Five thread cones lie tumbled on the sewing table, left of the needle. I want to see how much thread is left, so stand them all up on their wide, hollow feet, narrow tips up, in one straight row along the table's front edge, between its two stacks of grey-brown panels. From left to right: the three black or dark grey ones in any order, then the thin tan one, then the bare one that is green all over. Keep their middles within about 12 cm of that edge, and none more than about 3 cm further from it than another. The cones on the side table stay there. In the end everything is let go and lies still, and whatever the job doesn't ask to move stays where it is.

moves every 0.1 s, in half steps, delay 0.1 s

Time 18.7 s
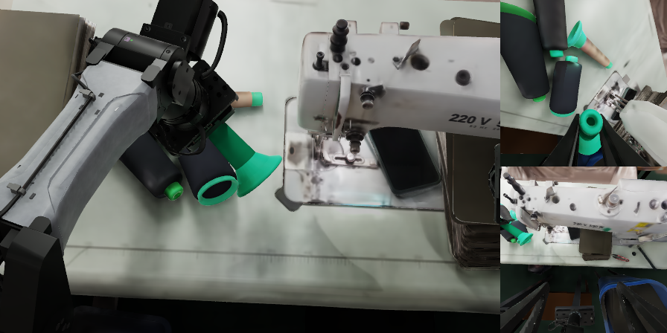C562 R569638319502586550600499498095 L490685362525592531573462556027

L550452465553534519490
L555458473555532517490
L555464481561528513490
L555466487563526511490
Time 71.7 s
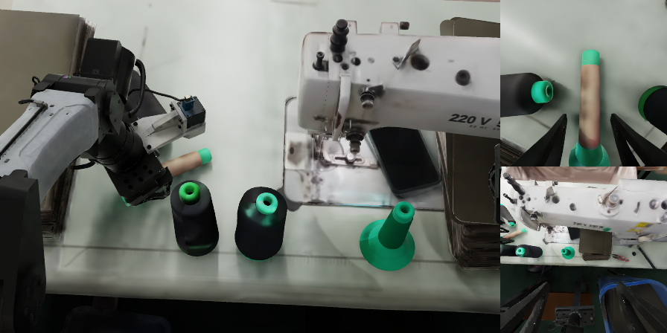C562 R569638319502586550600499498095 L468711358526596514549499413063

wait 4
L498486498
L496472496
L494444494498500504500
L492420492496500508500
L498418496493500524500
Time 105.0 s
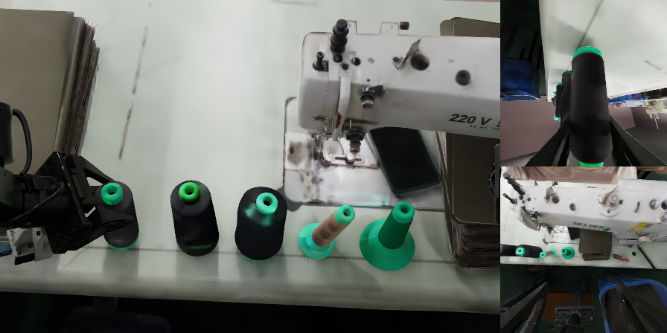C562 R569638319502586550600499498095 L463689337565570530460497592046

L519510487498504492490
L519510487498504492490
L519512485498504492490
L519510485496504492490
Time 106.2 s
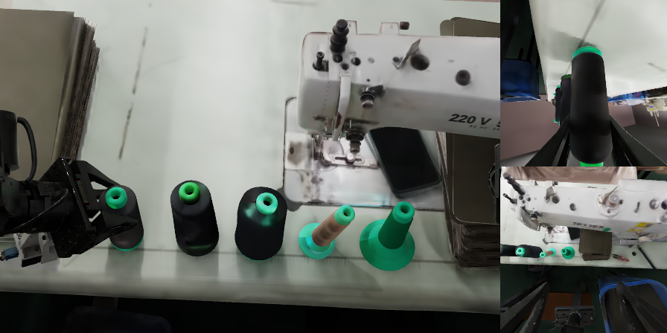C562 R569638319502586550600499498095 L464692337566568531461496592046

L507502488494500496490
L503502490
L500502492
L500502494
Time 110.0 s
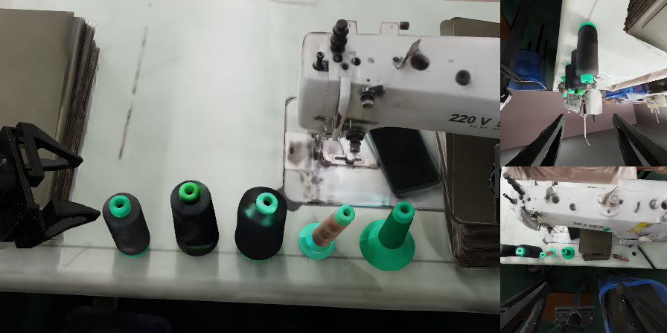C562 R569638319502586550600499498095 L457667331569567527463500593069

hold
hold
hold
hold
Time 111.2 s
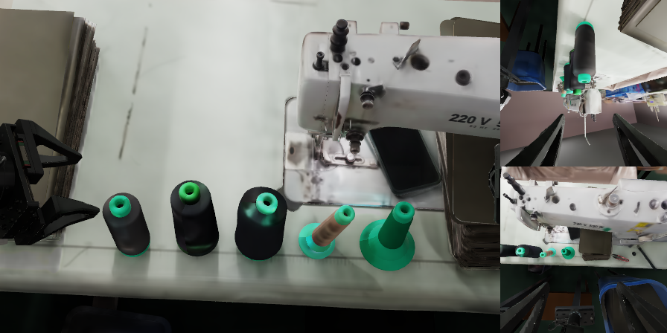C562 R569638319502586550600499498095 L457667332568567528463499593069

hold
hold
hold
hold
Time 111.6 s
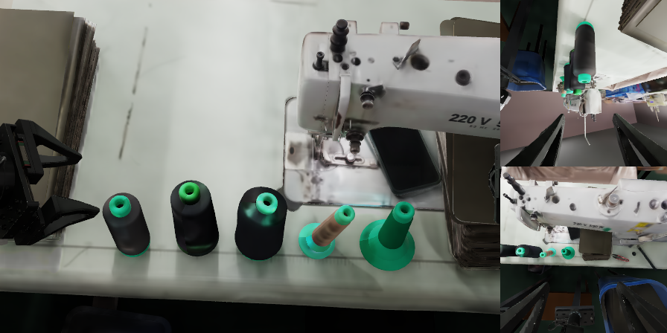C562 R569638319502586550600499498095 L457667332568567528463499593069

done
